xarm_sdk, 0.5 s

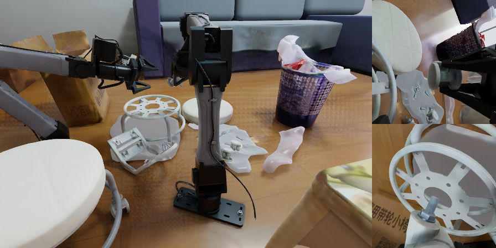R 353 -38 250, 19 49 -85, -76 -48 -44, 40. L 294 41 269, 74 -61 -28, -11 -51 85, 89. Camera -361 -340 488, 81 29 -50, 34 -94 0
right.set_servo_cartesian([353.3, -38.2, 250.2, -152.4, 16.3, -49.5])
right.set_gripper_position(370)
left.set_servo_cartesian([293.9, 40.7, 269.3, 107.9, -26.6, 42.2])
left.set_gripper_position(819)

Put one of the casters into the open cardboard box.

right.set_servo_cartesian([353.2, -38.3, 250.2, -152.5, 16.3, -49.5])
right.set_gripper_position(230)
left.set_servo_cartesian([302.2, 29.2, 251.7, 108.7, -27.1, 40.8])
left.set_gripper_position(808)
